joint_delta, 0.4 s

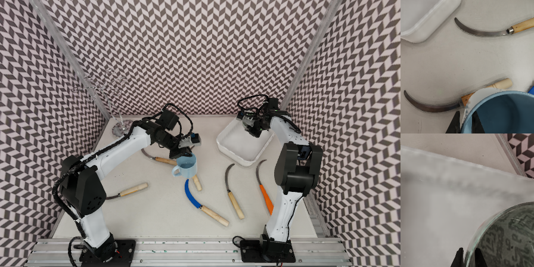R joints -6 120 103 -44 -22 -65, 522 -301 140, 48 32 -82, 83 -48 30, 10. L joints -31 111 97 -53 31 52, 343 -3 178, 2 -62 -79, -100 -1 -2, 11. Camera -42 -58 798, 63 1 -78, 0 -100 -1

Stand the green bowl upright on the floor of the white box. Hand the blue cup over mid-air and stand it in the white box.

R467617548531469464490 L499503498491502499489
